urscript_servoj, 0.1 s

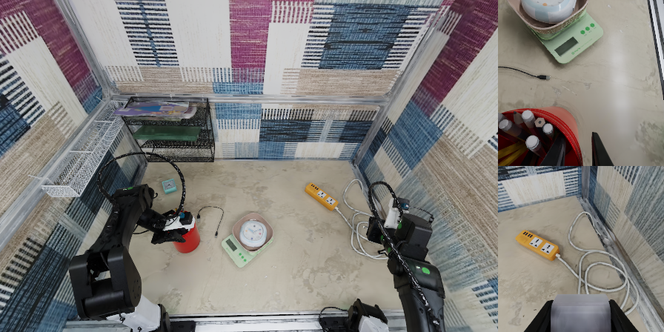R joints -18 42 46 -36 1 1, 257 -395 236, 79 -29 -54, -34 -94 0, 49. L joints 11 93 75 -84 35 107, 257 260 151, -6 -60 -80, -100 4 5, 23. Camera -70 57 872, 67 -4 -74, -3 -100 2
servoj([-0.3192, 0.7414, 0.8047, -0.6270, 0.0159, 0.0166]) # right
rq_move(117) # right
servoj([0.1974, 1.6259, 1.3073, -1.4610, 0.6075, 1.8594]) # left
rq_move(191) # left

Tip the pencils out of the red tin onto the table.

rq_move(234) # right
servoj([0.0890, 1.5446, 1.3495, -1.4233, 0.3084, 1.7418]) # left
rq_move(190) # left
